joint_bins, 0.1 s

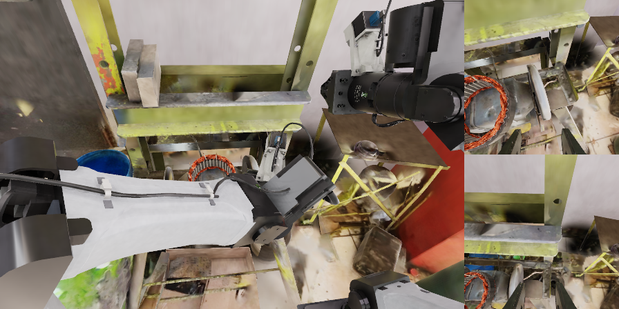R joints 7 60 66 -38 4 3, 330 -223 1108, 85 4 -53, 4 -100 -1, 29. L joints -68 100 64 -14 -41 -37, 260 -105 931, 79 -21 -58, -27 -96 -2, 38. Camera -45 36 1374, 65 -14 -75, -13 -99 7

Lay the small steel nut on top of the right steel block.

128 128 128 128 128 128 84 126 137 134 125 124 120 105
